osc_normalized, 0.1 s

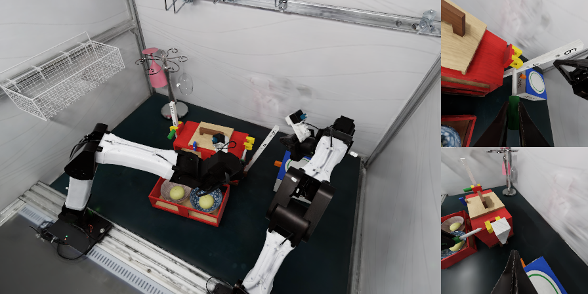R 473 -235 233, 34 84 -43, 93 -37 1, 0. L 346 -134 190, 86 -21 -46, 12 -80 58, 15. Camera -134 -299 817, 61 30 -73, 44 -90 0

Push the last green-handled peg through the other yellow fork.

[-0.010, 0.054, 0.025, 0.002, -0.005, 0.001, 1.00, 0.009, -0.005, -0.002, 0.000, 0.000, 0.000, 1.00]
